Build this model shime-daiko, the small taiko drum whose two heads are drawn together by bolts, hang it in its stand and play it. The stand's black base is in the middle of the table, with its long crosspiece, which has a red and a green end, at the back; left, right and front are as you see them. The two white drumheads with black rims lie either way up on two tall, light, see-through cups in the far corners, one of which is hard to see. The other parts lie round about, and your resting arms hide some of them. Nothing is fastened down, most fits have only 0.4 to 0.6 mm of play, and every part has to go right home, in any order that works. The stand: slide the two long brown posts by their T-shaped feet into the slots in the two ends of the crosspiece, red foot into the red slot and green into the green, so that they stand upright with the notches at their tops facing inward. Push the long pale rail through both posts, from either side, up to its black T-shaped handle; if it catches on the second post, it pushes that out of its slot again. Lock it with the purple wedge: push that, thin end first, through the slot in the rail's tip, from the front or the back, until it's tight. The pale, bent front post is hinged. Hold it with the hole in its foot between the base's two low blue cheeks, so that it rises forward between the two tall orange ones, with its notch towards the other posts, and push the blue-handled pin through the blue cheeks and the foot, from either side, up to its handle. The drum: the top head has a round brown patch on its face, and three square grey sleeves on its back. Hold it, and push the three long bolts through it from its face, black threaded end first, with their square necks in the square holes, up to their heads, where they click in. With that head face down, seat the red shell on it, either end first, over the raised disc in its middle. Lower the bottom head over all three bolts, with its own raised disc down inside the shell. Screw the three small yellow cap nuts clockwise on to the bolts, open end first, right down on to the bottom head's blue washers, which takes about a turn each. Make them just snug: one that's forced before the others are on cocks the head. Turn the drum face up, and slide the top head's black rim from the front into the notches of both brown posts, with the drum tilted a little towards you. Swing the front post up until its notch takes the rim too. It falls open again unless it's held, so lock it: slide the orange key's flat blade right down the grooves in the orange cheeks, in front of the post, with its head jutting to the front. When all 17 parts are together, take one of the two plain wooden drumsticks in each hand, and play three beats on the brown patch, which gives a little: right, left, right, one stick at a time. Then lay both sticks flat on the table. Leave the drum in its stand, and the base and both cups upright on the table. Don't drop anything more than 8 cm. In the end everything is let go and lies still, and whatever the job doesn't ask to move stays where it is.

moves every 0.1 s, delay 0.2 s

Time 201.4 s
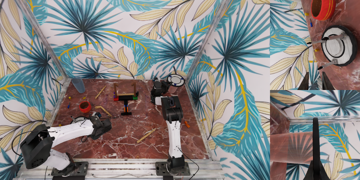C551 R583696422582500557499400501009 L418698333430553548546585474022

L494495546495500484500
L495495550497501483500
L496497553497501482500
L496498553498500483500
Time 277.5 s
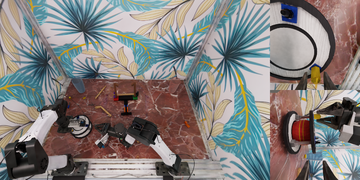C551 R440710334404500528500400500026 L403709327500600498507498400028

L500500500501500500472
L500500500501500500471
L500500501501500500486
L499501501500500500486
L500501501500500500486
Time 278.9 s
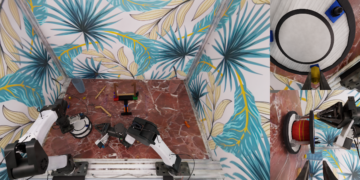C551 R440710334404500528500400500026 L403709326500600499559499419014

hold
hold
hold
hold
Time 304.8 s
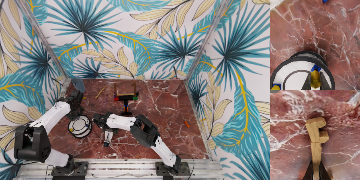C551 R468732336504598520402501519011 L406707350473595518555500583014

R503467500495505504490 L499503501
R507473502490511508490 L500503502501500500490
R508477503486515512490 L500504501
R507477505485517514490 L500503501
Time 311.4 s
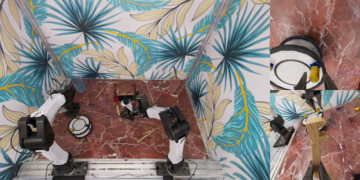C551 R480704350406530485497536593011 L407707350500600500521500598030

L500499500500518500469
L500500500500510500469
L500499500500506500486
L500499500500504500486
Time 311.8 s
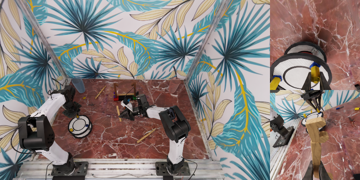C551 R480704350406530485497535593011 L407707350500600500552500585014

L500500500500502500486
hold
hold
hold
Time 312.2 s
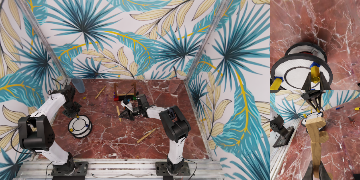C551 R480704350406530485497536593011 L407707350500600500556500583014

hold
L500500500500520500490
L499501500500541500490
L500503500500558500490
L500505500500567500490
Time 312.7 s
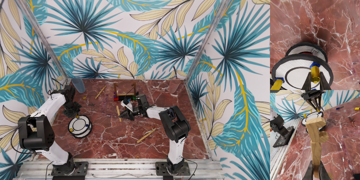C551 R480704350406530485497536593011 L407707350500600500563500578014

L500506500500571500490
L499507500500574500490
L499508500500575500490
L500510500500576500490
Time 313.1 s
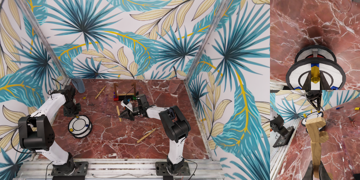C551 R480704350406530485497536593011 L407707350500600500596500527014

L500511499500576500490
L500512499500576500490
L500514499500576500490
L499513498500576500490
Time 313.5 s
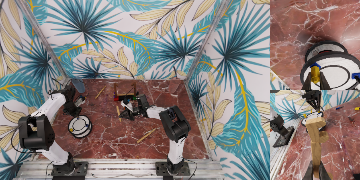C551 R480704350406530485497536593011 L406708350500600499590500457014

L499512499500576501490
L499511498500576501490
L499510499500576501490
L499509499500576501490
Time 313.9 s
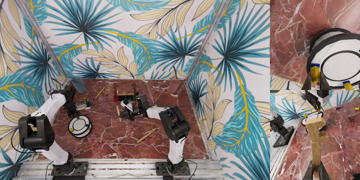C551 R480704350406530485497536593011 L406708350500600499539499408014

L499509499500555501490
L499509499500534500490
L500508499500517500490
L500508499500509500490
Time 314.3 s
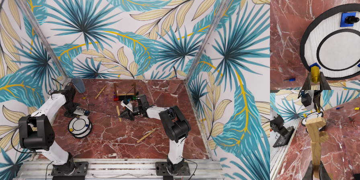C551 R480704350406530485497536593011 L406708351500600500477499403014

L499509499500505500490
L499510500
L500500500500500500490
L500500500500500500490
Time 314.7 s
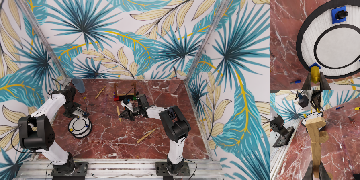C551 R480704350406530485497536593011 L406708351500600500466499406014

hold
hold
hold
hold
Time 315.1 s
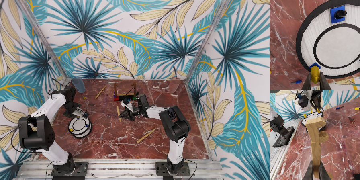C551 R480704350406530485497536593011 L406708351500600500465499406014

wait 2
L500500501501499500514
L500500501501499500512
L500500501500499500510
hold
L501500498
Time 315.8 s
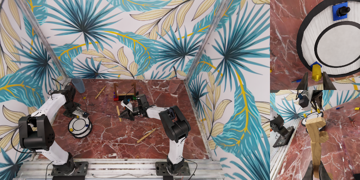C551 R480704350406530485497536593011 L406708351498600501465500406025

L501500498
L501499498499480499500
L501499498500460499500
L501499498500444499500
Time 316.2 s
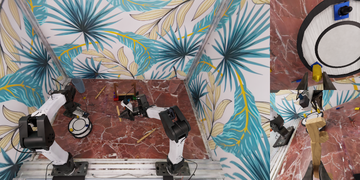C551 R480704350406530485497536593011 L406708352498600501467500406025

L501499498499435499500
L501499498499431499500
L501499498500429499500
L501499499500428499500
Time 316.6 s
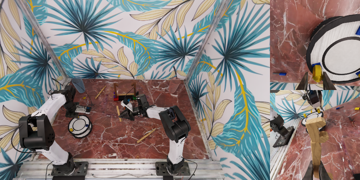C551 R480704350406530485497536593011 L406708351499600500515501401025

L501499499500427499500
L501499499500427499500
L501499499500427499500
L501499499500427499500
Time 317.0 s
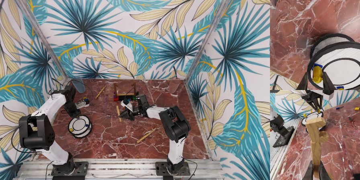C551 R480704350406530485497536593011 L406708351499600500574501433025

L501499499500427499500
L501499499500447499500
L501499499500467499500
L501499499500483499474
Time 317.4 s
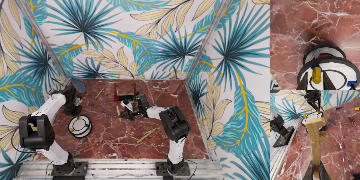C551 R480704350406530485497536593011 L406708351499600500600501495025

L501499499500491499474
L501499499500495499485
L500499499500498499485
L500499499500500499485
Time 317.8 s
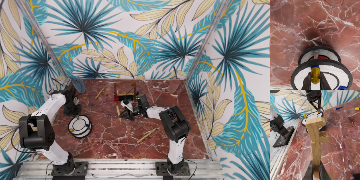C551 R480704350406530485497536593011 L406708351500600500599500516015

L500500500
L500501500
L500501500501524500490
L500501501501547500490
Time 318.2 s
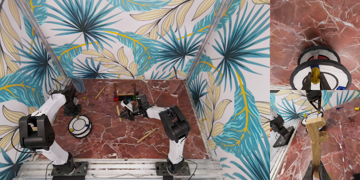C551 R480704350406530485497536593011 L406708351500600500598500518015

L499501500501566501490
L499501501501575501490
L499501501501580501490
L499501501501583501490
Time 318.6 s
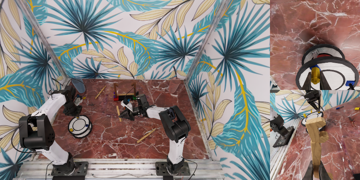C551 R480704350406530485497536593011 L406708351500600500598500479015

L498501501501584501490
L498501501501585501490
L498501501501562501490
L498501501501540501490
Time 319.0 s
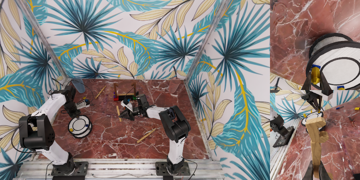C551 R480704350406530485497536593011 L406708351500600499557499417015

L498501502501521501490
L498501502501512501490
L498501502501507501490
L498501502501505501490
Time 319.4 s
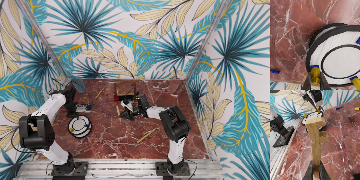C551 R480704350406530485497536593011 L406708351500600499521499402015

L498501502501503501490
L498501502
L498501501
L498501501
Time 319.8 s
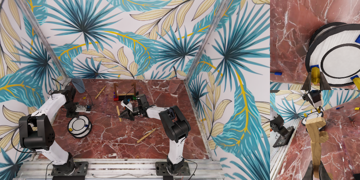C551 R480704350406530485497536593011 L406708351500600500515500401015

L498501501
L498501501
hold
L499501500500499500516
L499501500500499500516
L500501500500499500514
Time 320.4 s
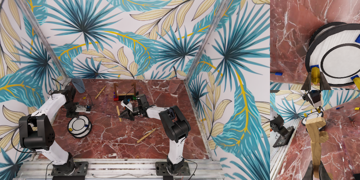C551 R480704350406530485497536593011 L406708351500600500515500401015

hold
L501494498
L501487497
L501481497
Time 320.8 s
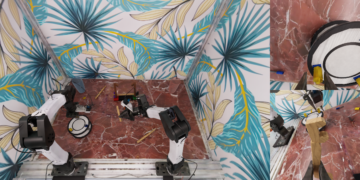C551 R480704350406530485497536593011 L406709352499600501515501401029

L501475499
L496478513504496494509
L491483524507492488509
L488490533509489483505
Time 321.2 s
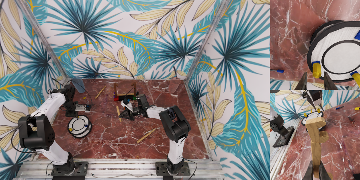C551 R480704350406530485497536593011 L405706352499600500515501401031

L491496538509489479500
L497499543511490478500
L500499547513490477500
L502500549515490477500
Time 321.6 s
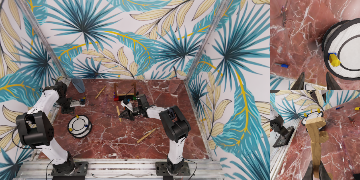C551 R480704350406530485497536593011 L399705359511599507529503404037

L503502550516489476500
L504505550516488476500
L504505551517488476500
L505505552517488477500
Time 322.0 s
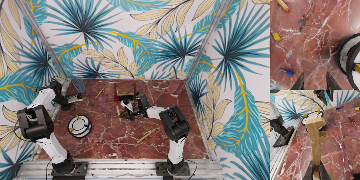C551 R480704350406530485497536593011 L396709370527595517541505409037

L505506552518488477500
L505507551517488476500
L505509549517488476500
L505504536513491481500
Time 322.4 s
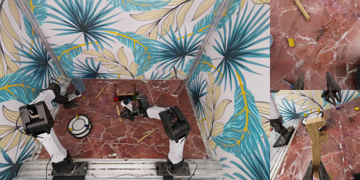C551 R480704350406530485497536593011 L395715382540585533555506416037

L506502533513492482500
L505498532513493483500
L504500532513494484500
L504499524510496487500
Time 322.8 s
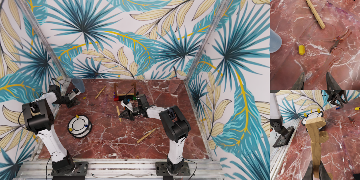C551 R480704350406530485497536593011 L395720391548575545565504424037

L504497521510497488500
L504495520510497489500
L504496519509498489500
L504498517508498490500
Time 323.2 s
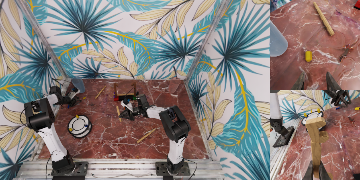C551 R480704350406530485497536593011 L395723396551568553570502429037

L504497516508499491500
L504496515508499492500
L504496515508499492500
L504495513507500492500
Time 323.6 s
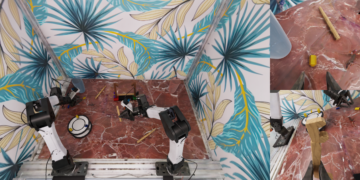C551 R480704350406530485497536593011 L394725400552563558574500432037

L504494510506501493500
L505492508506502495500
L504491507506503496500
L505492506506503496500
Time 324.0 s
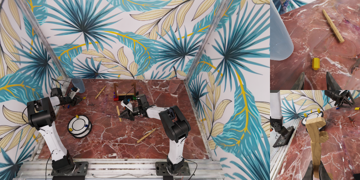C551 R480704350406530485497536593011 L394726402553560560576499435037

L504494504504503497500
L502496503503502498500
L501497502
L500497502
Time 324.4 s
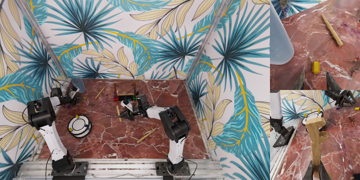C551 R480704350406530485497536593011 L395724403556556561574499433037

L499498502
L499499501
L499499501
L499499501
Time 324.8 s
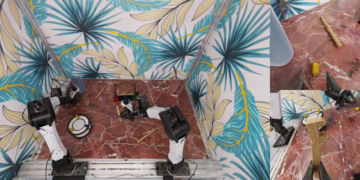C551 R480704350406530485497536593011 L396724403557554562574499433037

L499499501
L499499501
L499499501
L499499501
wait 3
L503506503
L506510505
L508513506
L507513506500501501500
L508511506
L508510506
L508509506
